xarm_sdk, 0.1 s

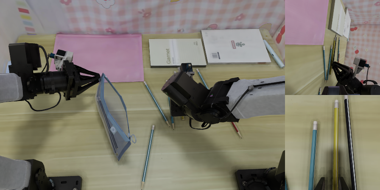R 253 -85 22, 57 5 -82, 4 -100 -3, 21. L 296 179 100, 34 -86 -38, 15 -34 93, 16. Camera -52 59 596, 50 -3 -87, -4 -100 1
right.set_servo_cartesian([253.1, -84.5, 22.4, -177.8, -34.5, 1.3])
right.set_gripper_position(190)
left.set_servo_cartesian([296.5, 178.9, 99.6, 112.1, 0.8, 22.1])
left.set_gripper_position(145)

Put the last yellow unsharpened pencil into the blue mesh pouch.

right.set_servo_cartesian([255.0, -89.6, 17.1, -180.4, -34.4, 1.4])
right.set_gripper_position(200)
left.set_servo_cartesian([296.6, 178.9, 99.8, 112.2, 0.8, 22.1])
left.set_gripper_position(0)
